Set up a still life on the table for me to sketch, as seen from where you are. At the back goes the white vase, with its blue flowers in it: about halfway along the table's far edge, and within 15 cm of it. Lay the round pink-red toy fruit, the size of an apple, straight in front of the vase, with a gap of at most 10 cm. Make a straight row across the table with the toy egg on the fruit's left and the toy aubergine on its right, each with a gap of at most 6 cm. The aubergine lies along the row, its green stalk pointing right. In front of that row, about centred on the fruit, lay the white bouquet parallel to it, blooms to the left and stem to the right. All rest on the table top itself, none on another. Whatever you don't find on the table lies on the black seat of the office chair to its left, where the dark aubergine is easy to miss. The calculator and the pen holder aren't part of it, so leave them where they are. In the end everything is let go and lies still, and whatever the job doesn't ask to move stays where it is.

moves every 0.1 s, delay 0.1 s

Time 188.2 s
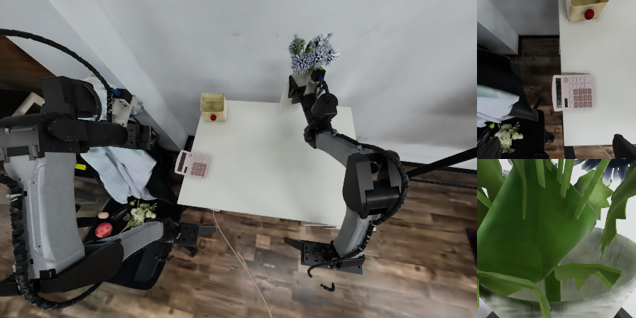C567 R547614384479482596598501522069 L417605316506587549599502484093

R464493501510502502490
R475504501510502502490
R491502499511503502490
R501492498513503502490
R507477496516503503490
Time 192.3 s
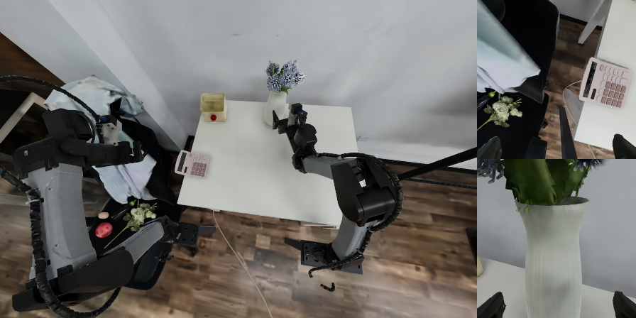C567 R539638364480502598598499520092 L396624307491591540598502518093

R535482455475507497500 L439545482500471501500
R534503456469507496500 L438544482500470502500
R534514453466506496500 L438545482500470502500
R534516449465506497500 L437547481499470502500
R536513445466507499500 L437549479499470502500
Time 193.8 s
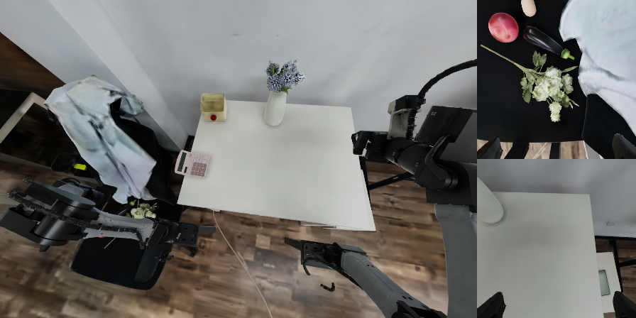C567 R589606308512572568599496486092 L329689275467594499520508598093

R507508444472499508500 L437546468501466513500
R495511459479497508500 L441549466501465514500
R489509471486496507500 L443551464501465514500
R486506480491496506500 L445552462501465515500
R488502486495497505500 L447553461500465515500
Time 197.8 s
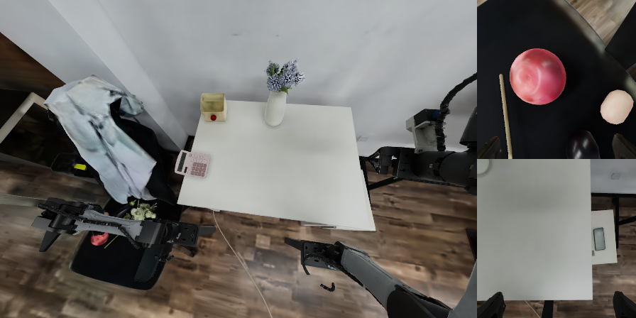C567 R592607291507589545599499486092 L287735250453581465440500580093

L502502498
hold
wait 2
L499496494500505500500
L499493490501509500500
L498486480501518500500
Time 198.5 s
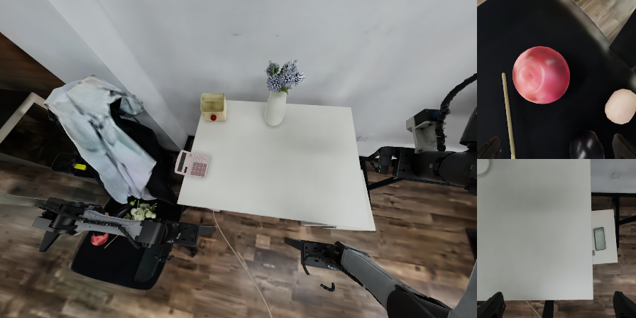C567 R592607291507589545599500486092 L288736249454581464440502580093

L493476476502526500500
L482466476503534503500
L469459480503539507500
L466468492503542509500
L471481502502543508500
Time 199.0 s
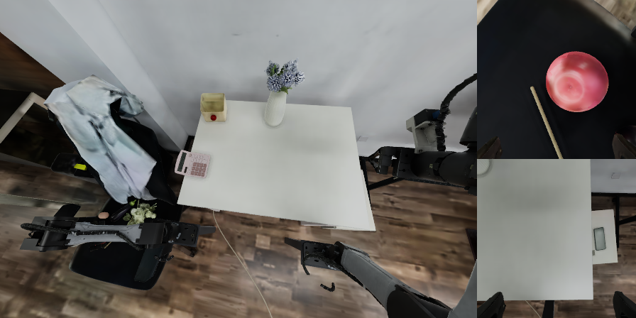C567 R592607291507589545599500486092 L290735234452585477462503592093

L476495512501535506500
L477505515501526506500
L481506517501518505500
L491506515502513503500
L496500513502509502500
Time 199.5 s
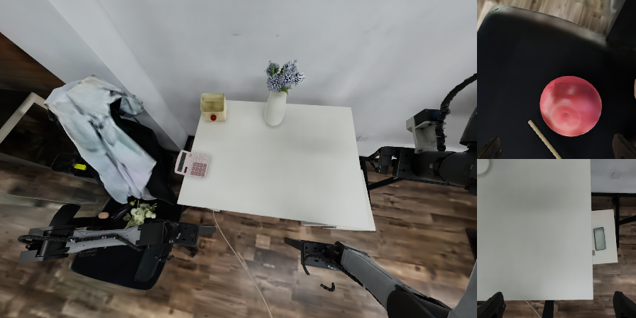C567 R592607291507589545599500486092 L284736232445583492489502599093

L494495511502507503500
L493495511502506503500
L493495510502505503500
L493495509502505503500
L494495509502505503500
L494495509502505503500
L494495510502505503500
L494495510501505503500
L494495510501505503500
L494495509502505503500
L494495508502505503500
L494495509502505503500
L494495510501505503500
L492500510501505503500
L490505509501505503500
L487516508501505503500
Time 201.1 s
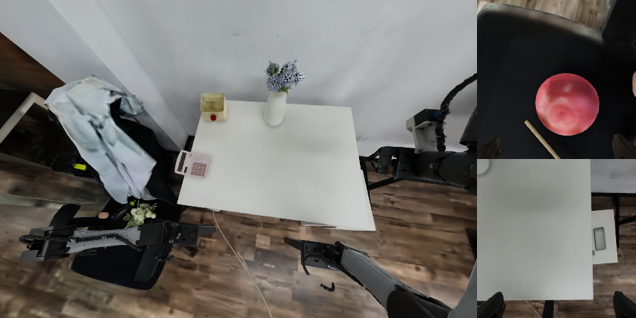C567 R592607291507589545599500486092 L284737233445583494491502600093

L486525509502505503500
L485531509502505502500
L485533509502505502500
L486527509502505502500
L489522509501505501500
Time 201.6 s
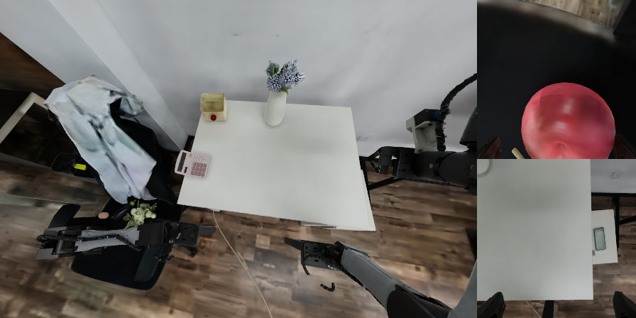C567 R592607291507589545599500486092 L279749232444582494492502600093

L492515509501504501500
L492511509501504501500
L494506510502504501500
L496502510502505501500
L497499510502505501460
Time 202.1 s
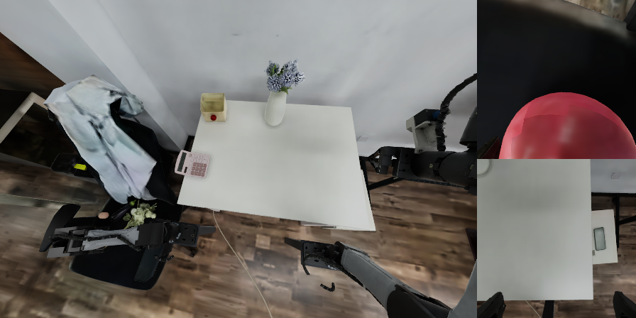C567 R592607291507589545599500486092 L277755232444582494492502600093

L497498510501504501460
L497498510501504501460
L497498510501504502460
L496498510502505502460
L496487510502505502490
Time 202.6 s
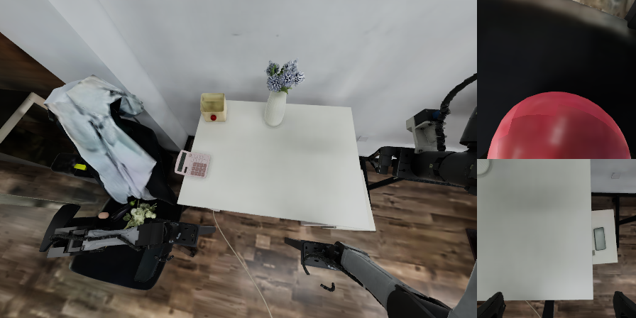C567 R592607291507589545599500486092 L277756232444583494492502600080

L496476510502505502490
L509458516499507499490
L517439521497510497490
L526426529494514496490
L526420534491517497490
L533424537489519497490
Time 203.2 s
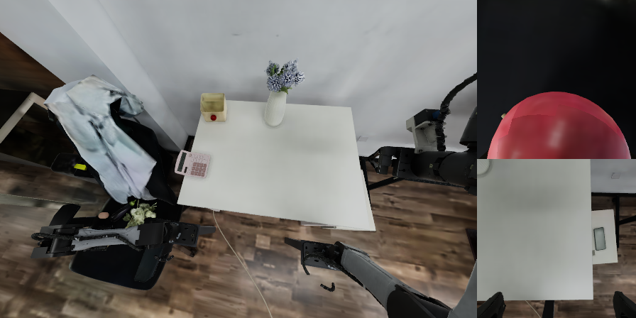C567 R592607291507589545599500486092 L290745236454588495498505600080

L541433537488519495490
L550441535487518493490
L553445533486517492490
L555445533485516492490
L555445532485516493490
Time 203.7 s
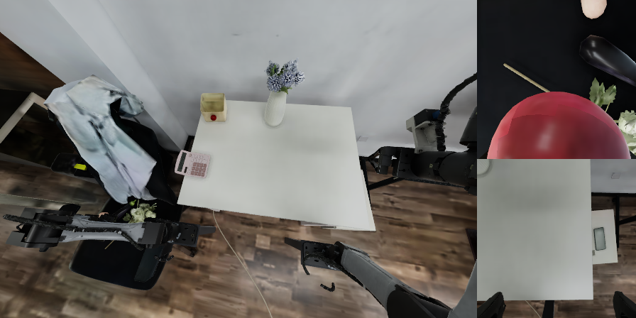C567 R592607291507589545599500486092 L311723249463592489520519596080

L558447531485515493490
L561450529486515493490
L565453526488515494490
L568455524490515494490
L571456522493514494490
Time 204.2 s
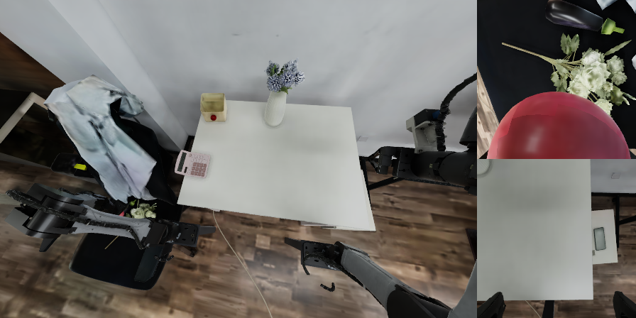C567 R592607291507589545599500486092 L334704262467592480542533585080

L571457522495515494490
L574459521498516493490
L576462519499516492490
L579464516501517490490
L582466515502518489490
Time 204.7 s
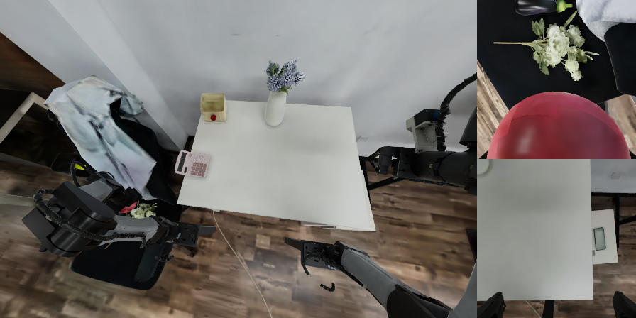C567 R592607291507589545599500486092 L359686273466593485562535571080

L585469512503519486490
L587470511504519485490
L588472508504519483490
L588472507505520482490
L586471509505520482490
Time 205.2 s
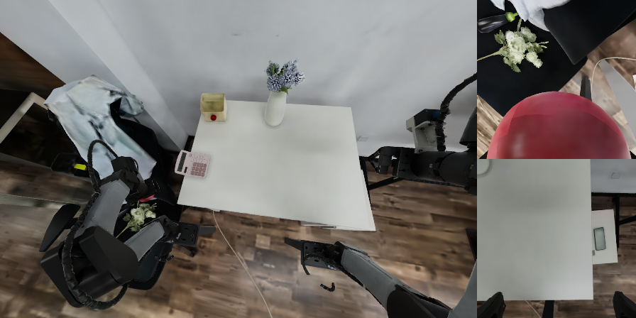C567 R592607291507589545599500486092 L389672283472596501584524549080

L584470512506519483490
L584473515505519484490
L583476516505518485490
L581479519505517486490
L580482522505517487490
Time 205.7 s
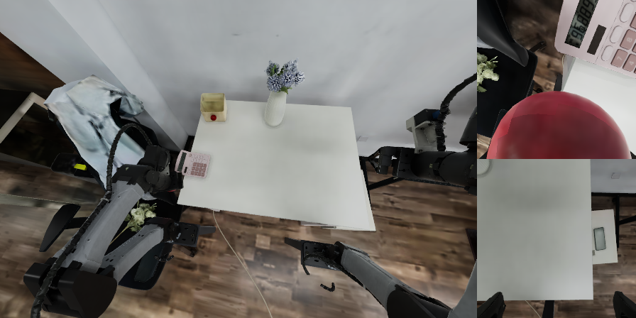C567 R592607291507589545599500486092 L421662291490598515598507517080

L579485527506517488490
L579486532508518489490
L579489537510519489490
L580491539511521490490
L580494542511522491490
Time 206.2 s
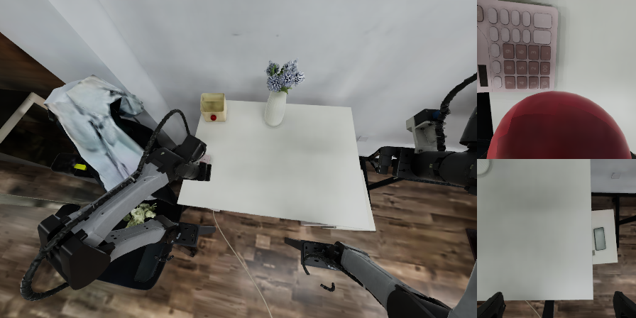C567 R592607291507589545599500486092 L450659302503598520600499490080

L581496543512523492490
L581497545513524492490
L580498545514525492490
L579499546515526492490
L580499546515527492490
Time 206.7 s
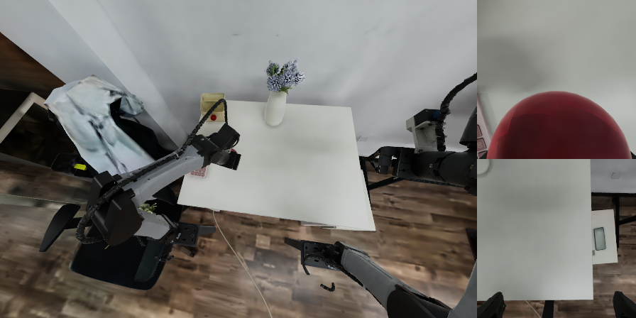C567 R592607291507589545599500486092 L479662318513595528594497465080

L581499545515528492490
L583499544515528491490
L584500542514529490490
L584501540513529490490
L579506536512528490490
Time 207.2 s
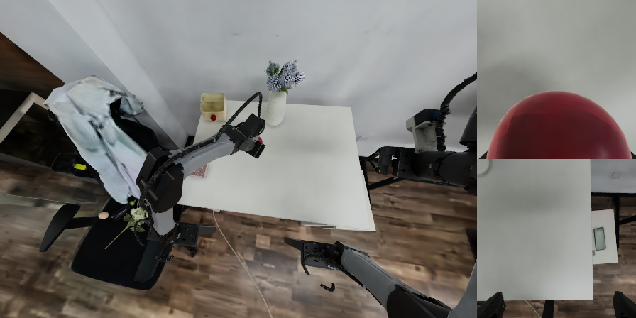C567 R592607291507589545599500486092 L507668337527589536580500440080

L574510531511527489490
L553514516508521491490
L535515505505516493490
L522509497504511494490
L519504496503508494490
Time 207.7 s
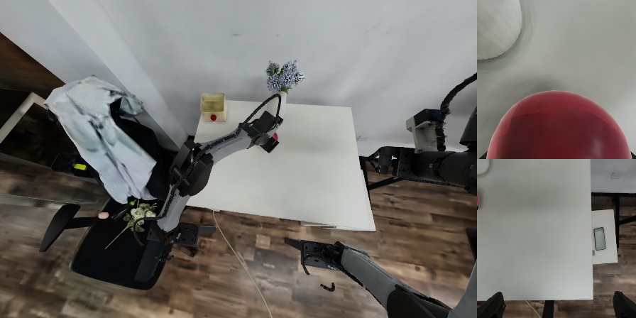C567 R592607291507589545599500486092 L524678348539585536566502425080

L516500495503507494490
L515500494501507495490
L513500493501506496490
L513498493501506496490
L512498493501506496490
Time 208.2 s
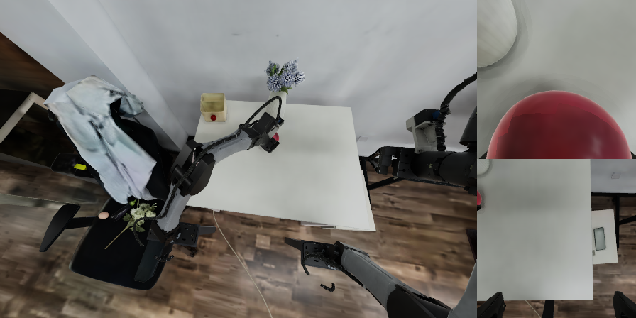C567 R592607291507589545599500486092 L525679349541583537565502424080

L512498492500506497490
L512499492500506497490
L511499492500506497490
L511499492500506497490
L511498492500506497490
L511498492500505497490
L511498492500505497490
L512498492500505497490
L511498492500505497514
L511498492500505497514
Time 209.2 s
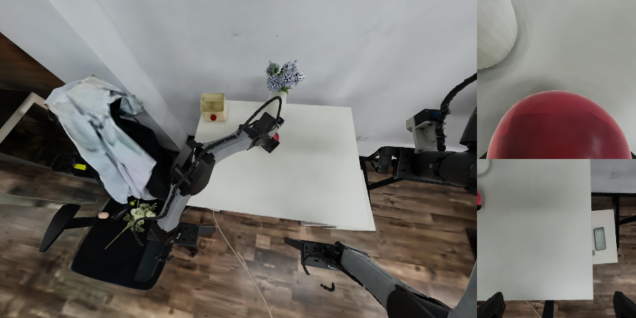C567 R592607291507589545599500486092 L525679349541583537565502424080

L512498492500505497513
L511498492500505497500
L511498492500505497500
L511498492500505497500
L509489490500505497500
L506479488500505497500
L499462484500504497500
L491446481500504497500
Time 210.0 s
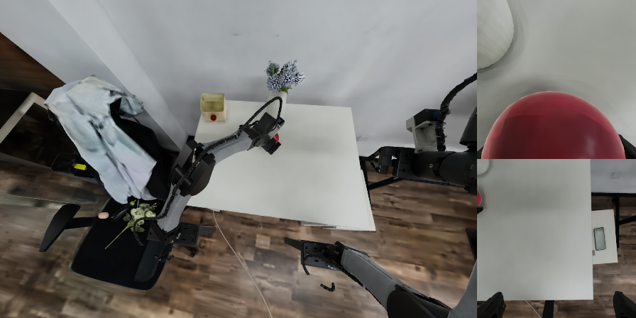C567 R592607291507589545599500486092 L525680348541584536564502423092

L472435474499495497500
L456432470498487496500
L439444465494479496483
L432458465492474497483
L425469468491470497473
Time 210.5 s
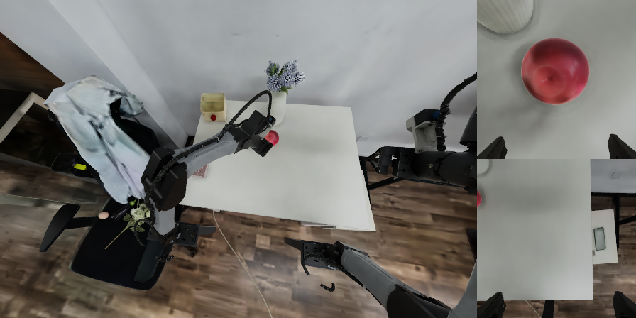C567 R592607291507589545599500486092 L511663336538585536572498430081

L422475469491468497483
L422477468491467496474
L424476467491467495482
L423480466492466496490
L422485465493466497500
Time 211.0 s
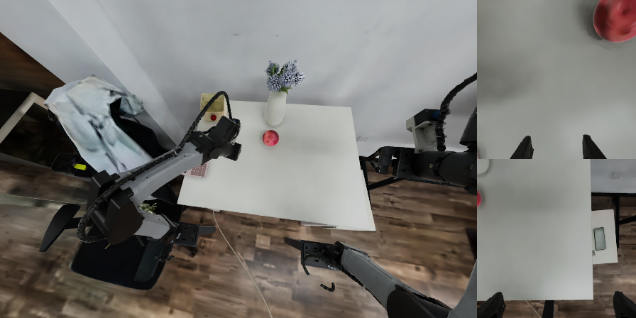C567 R592607291507589545599500486092 L481655325525589538593490463043

L421494463493466498500
L420499463494466499500
L420504463494466501500
L420506463494466502500
L420509464495466503500
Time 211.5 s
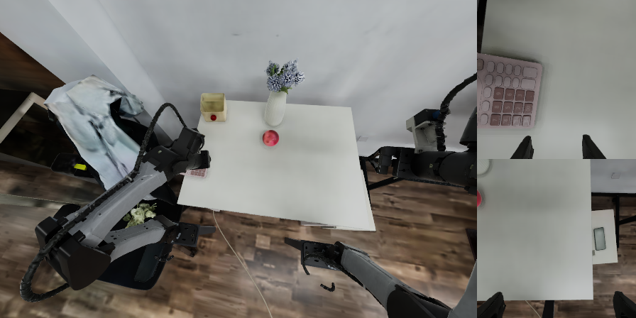C567 R592607291507589545599500486092 L450653313509592539599487507042

L421513463494467504500
L422516462494468506500
L423518462493468506500
L425520462493469506500
L426521463493470506500
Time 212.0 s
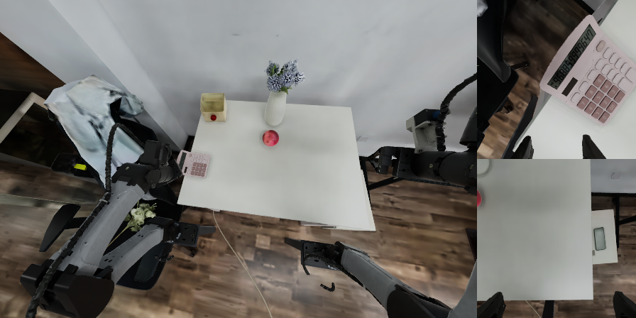C567 R592607291507589545599500486092 L418658301487594532585494552042

L429523463493472506500
L431524465493474506500
L432526468495475505500
L433529471495475504500
L434531473497476504500
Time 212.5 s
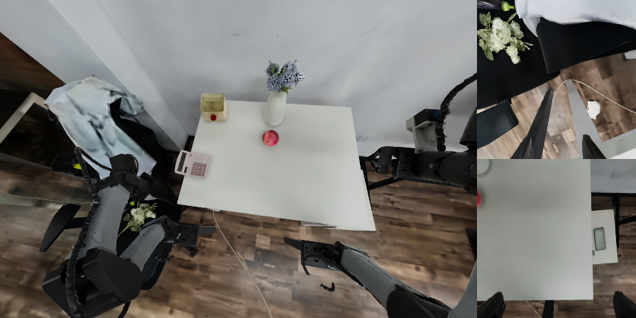C567 R592607291507589545599500486092 L388669286473596511552505585042

L434532475498477504500
L434533476500476505500
L433535476501476506500
L433536477503476507500
L431536478504475508500
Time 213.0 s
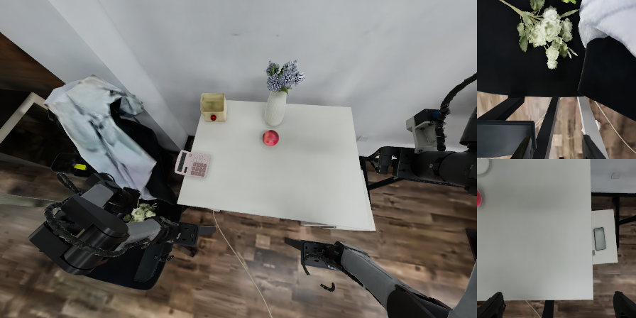C567 R592607291507589545599500486092 L365686272475597492515512598042

L428536480505475510500
L427537480505474511500
L430539477505472511500
L433540475505471510500
L435541473504471509500
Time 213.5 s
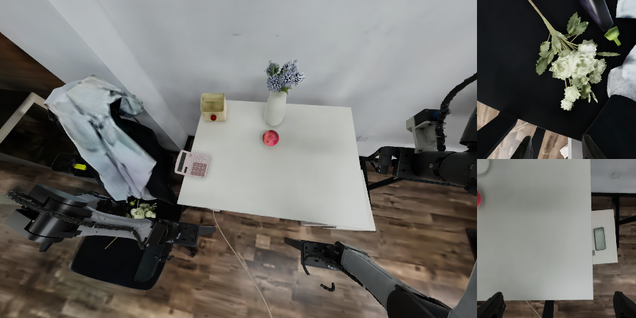C567 R592607291507589545599500486092 L341706261476596485479510597042

L437542472503471509500
L440544471503471508500
L444546470502470506500
L450546470502471505500
L455546471501473504500
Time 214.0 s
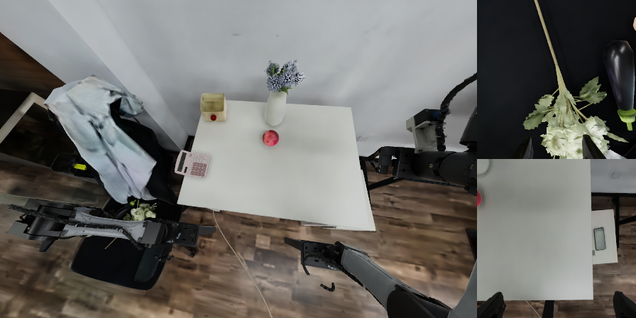C567 R592607291507589545599500486092 L316727250475595480445503583042

L471539477501479502500
L485532482500485500500
L499518490500491498500
L503507494499495498500
L504501496499497498500
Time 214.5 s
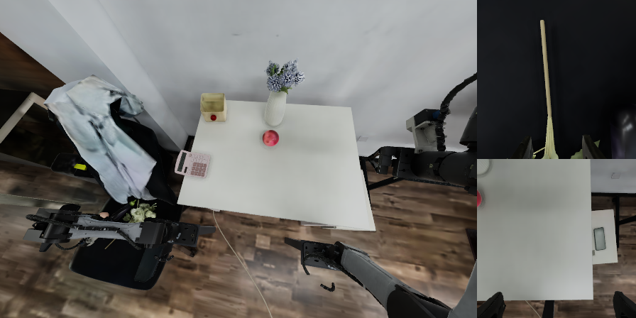C567 R592607291507589545599500486092 L304741244475594477429499570042

L503499497
L503499497
L503499497
L503499497
L503499497
L503499497
L503499497
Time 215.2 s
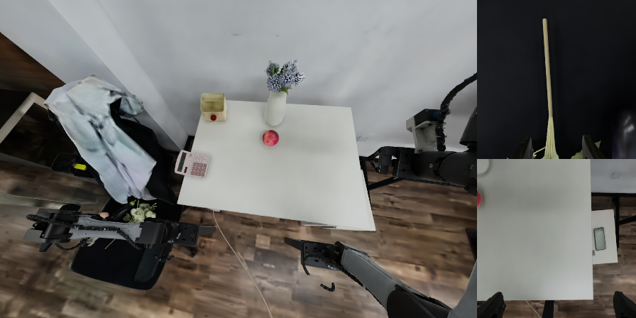C567 R592607291507589545599500486092 L304741243476594476428499569042

L502499497
L502499498
L501499498
L501499498
L501499498
L502499498
L502499498
L502499498
L501499498
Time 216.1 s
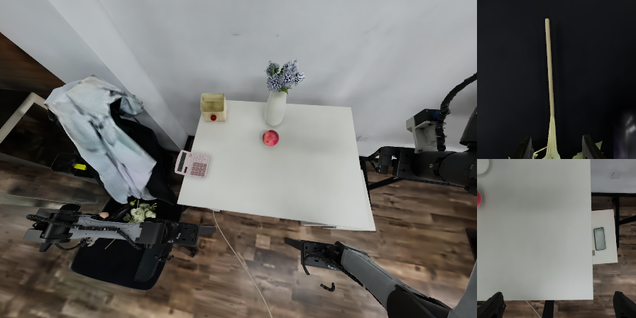C567 R592607291507589545599500486092 L305741243477594476427500569042

L501499498
L501499498
L501504497501499499500
L501509496501499498500
L501520494503498497500
L503530494504498496500
L505538495504499496500
L505540497504499496500
L503534500503500497500
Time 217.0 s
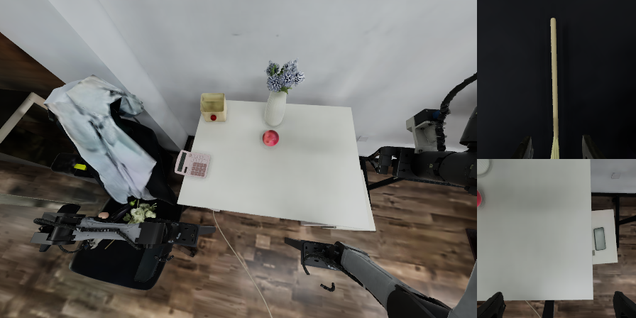C567 R592607291507589545599500486092 L304750240479595476425501566042

L500527501503501498500
L500519502
L499515501
L501510501502501499495
L502507502502501499495
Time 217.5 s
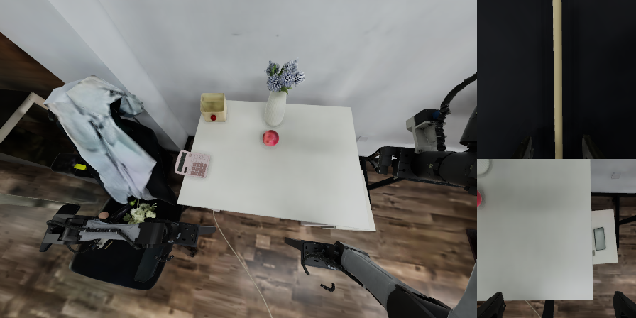C567 R592607291507589545599500486092 L303759239481595477425501566041

L503504502502501499494
L503503502502501499494
L503503502502501499494
L503503502502501499494
L503503502502502499494
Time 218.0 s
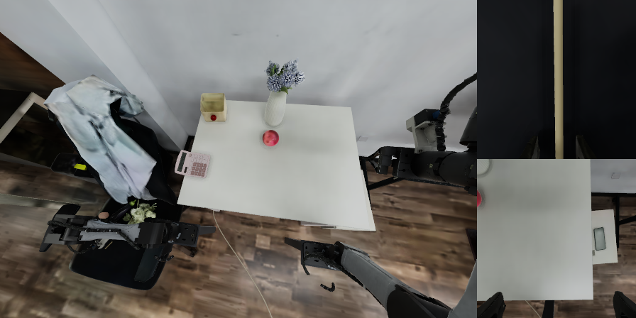C567 R592607291507589545599500486092 L303760239481595477425501566031

L503503502502501499494
L503503502502501499494
L502503502501501499494
L502502502501501499494
L503502502501501499494
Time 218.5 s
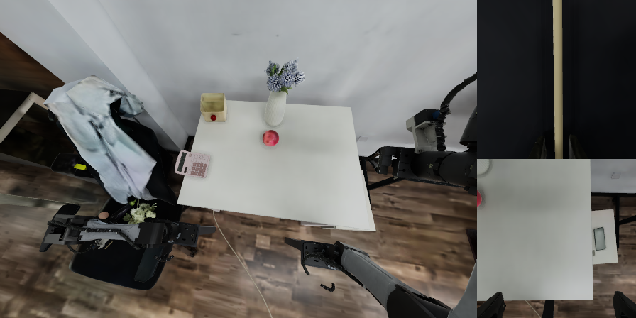C567 R592607291507589545599500486092 L303760239481595477425501566020

L503503502501501499494
L503502502501501499494
L503502502501501499495
L503502502501501499495
L503502502501501499495
